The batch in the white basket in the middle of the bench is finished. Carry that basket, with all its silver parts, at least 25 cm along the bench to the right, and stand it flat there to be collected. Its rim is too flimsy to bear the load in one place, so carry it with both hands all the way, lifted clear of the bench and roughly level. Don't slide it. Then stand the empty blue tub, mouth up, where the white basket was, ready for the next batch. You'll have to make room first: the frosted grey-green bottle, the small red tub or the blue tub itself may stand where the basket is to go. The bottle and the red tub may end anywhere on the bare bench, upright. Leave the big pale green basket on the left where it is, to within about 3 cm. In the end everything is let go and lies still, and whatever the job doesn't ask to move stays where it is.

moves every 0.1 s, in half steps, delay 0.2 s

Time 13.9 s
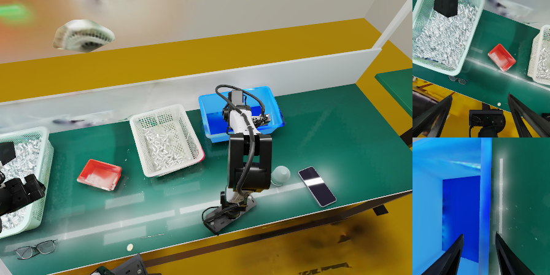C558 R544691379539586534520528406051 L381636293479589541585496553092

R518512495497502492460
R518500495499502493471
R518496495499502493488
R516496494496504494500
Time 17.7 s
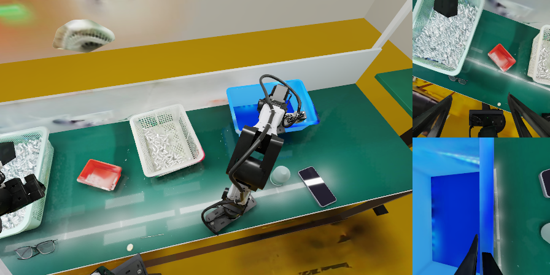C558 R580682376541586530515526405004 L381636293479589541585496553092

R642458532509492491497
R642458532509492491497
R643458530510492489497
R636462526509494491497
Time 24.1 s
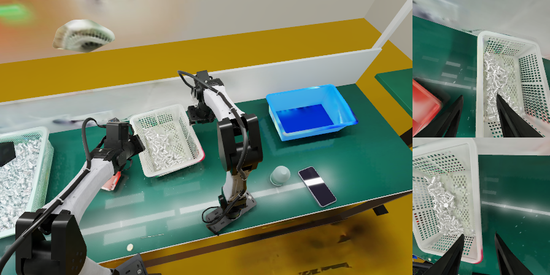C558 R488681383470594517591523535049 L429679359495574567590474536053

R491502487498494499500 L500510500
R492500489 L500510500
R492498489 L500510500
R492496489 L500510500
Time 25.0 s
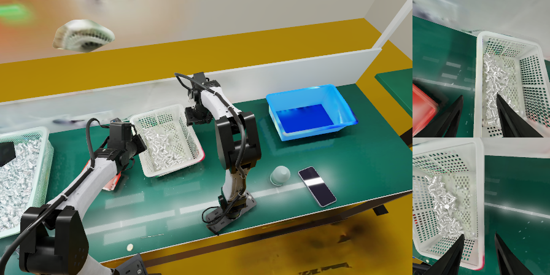C558 R487682382469594516590523536049 L429680360493574567590475537053

R494496490
R497496492
R499496493
R500496496
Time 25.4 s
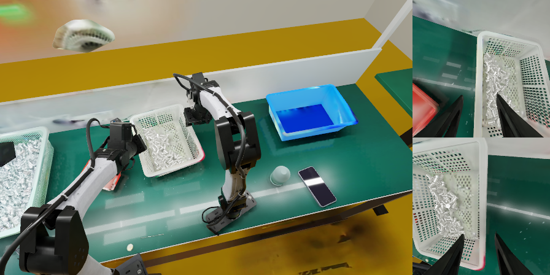C558 R486682382469594516590523538049 L429680360493574567590475537053

R501496498
R501496498
R501496498
R501496498
R501496498
R501496498
R500496500
R500496500
R500496500
R498512499 L505516504
R495530497 L510532507
R490544498 L511550510
R488546503 L509560509
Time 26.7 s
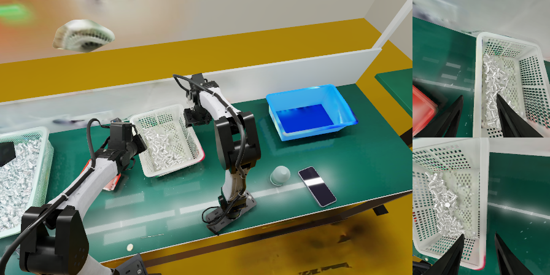C558 R486685380470594514589523538049 L430681361493573568590474536053

R488550503 L505558509
R488556501 L505554509
R490560502495504497500 L504550511
R491560500495504497500 L505548509
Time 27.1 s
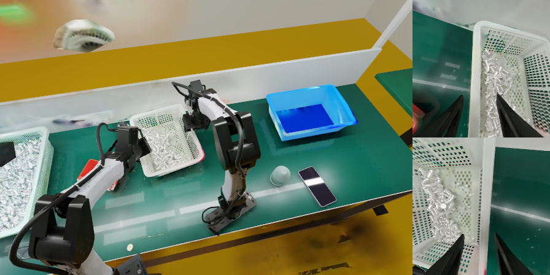C558 R483691380468593517588523541049 L431691363493573568590475536053

R496544503496506498460 L503532504498500499460
R501528503496506498460 L500516500498500499460
R502518505496506498473 L499504502500500500469
R499514506498504499491 L499500502500500500487
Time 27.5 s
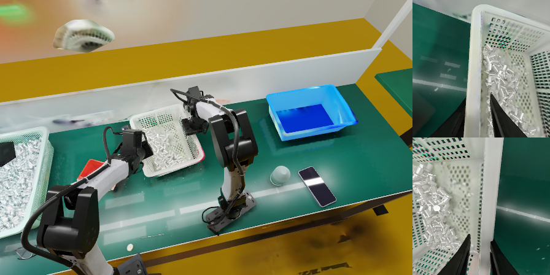C558 R482697380469594515589523540009 L432696364493574567590475537014

R496514505
R496514505
R496514505
R488474521505502504497 L501448516509500500497
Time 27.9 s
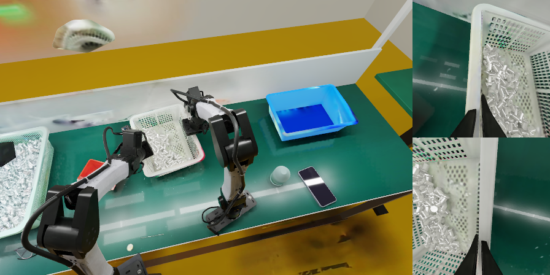C558 R483697380470594516589522539004 L432696364493574567589474537004

R483436536514502509497 L503396532519500498497
R484410534515502509497 L501376531521500499497
R484388534517502510497 L500358529522502499497
R482376534519500511497 L498346528524502500497
R483370532523500513497 L498338528526502501497
R483376532523502513497 L496344527528502502497
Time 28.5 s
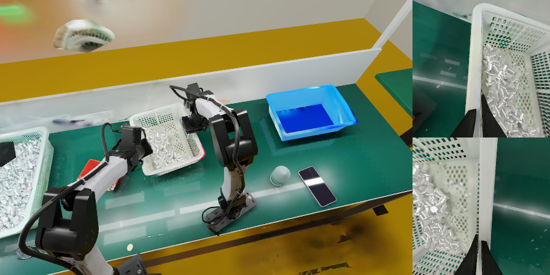C558 R483691380472595513590521539004 L433691363494576564589474539004

R482384529523502513497 L496352527528502502497
R488436516513502510497 L496412514516502503497
R492482503502502505497 L496468500505502504497
R492488503502502505497 L496474500505502504497
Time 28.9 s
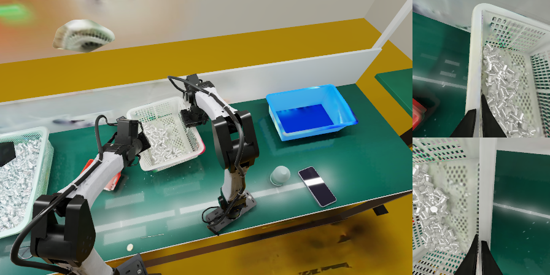C558 R483683380472595514590521539004 L433683364494575565589474538004

R492488503502502505497 L495472502505502504497
R491486505502502505497 L494470504506502505497
R491484505504502506497 L496468505507502503497
R490484506504502506497 L496468505507502503497
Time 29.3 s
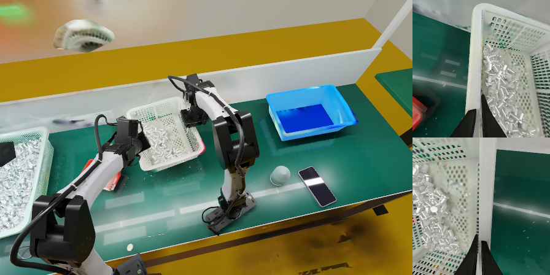C558 R483683380472595513590521538004 L433683363494576565589474538004

R490484506504502506497 L494468504507502503497
R490482506504500506497 L493468506507502503497
R490482506504500506497 L494468504507502503497
R490482506504502506497 L496468505507502503497
R490482506504502506497 L494468504506502505497
R490482506504500506497 L493468506507502503497
R490482506504500506497 L495468506507502503497
R490482506504500506497 L495468506507502503497
R502470510507502508497 L507442514514502504497
R514458513511502510497 L520416523519504502497
R541462511509504509497 L547426527516506503497
R565468507510506507497 L571434533516508503497
R591468508511508505497 L597440539516510503497
R605472507509508504497 L608446538515510501497
R607474508509506504497 L614446536515508501497
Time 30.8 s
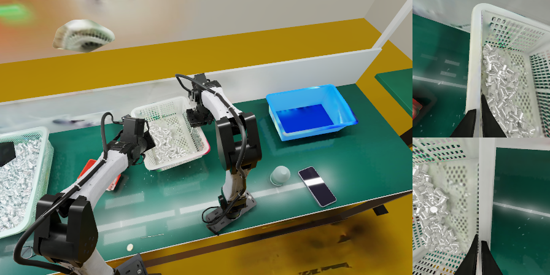C558 R495683380472595514591522535004 L444682365496576565590474535004

R605472507511506505497 L612444535514508502497
R604470514513506506497 L612442535514508502497
R605466521514506504497 L612442535514508502497
R606466523514504504497 L613444533515506501497
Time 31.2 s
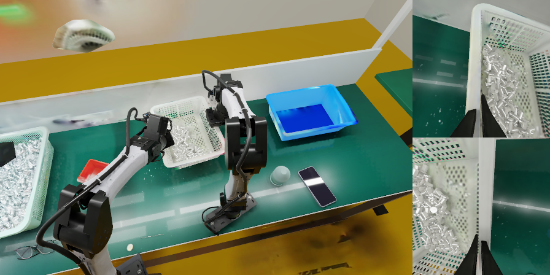C558 R512683380473595514593522531004 L461682368500576564592474531004

R605466525514502504497 L611446532515506501497
R604468529514502504497 L611448532515504501497
R604472527514502504497 L610450530515504501497
R607472526514502504497 L611452528515506501497
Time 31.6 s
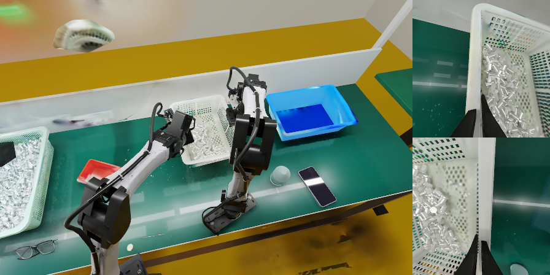C558 R534682381474595516594521525004 L482682371503576565593474526004

R608472524514502504497 L610450525513506500497
R600482523514502504497 L602460524513506500497
R593494524514502504497 L593472524515506501497
R555522515511500505497 L558504514510504502497
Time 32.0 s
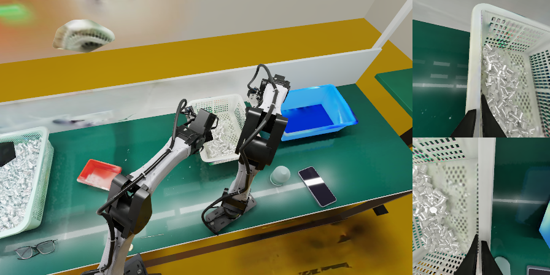C558 R552683382475595518595521522004 L500682374506576565594473522004

R522544506507500508497 L526532506506502505497
R499548502505500509497 L502534505506500507497
R492546503504500511497 L496530505506500507497
R491536505505500509497 L496524505506500507497
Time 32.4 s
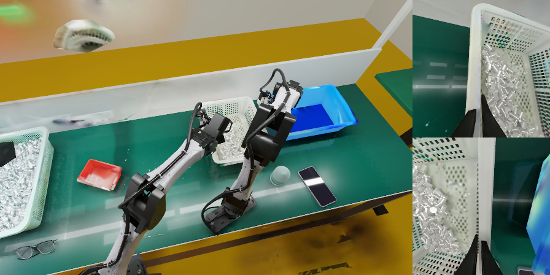C558 R558691381475595518596521521004 L505691374507576565594473521004

R493530506505500509497 L496520505508500506497
R493530506505500509497 L496518505508500506497
R491530505505500509497 L496518505506500507497
R491524500502502510497 L494510504504502506497
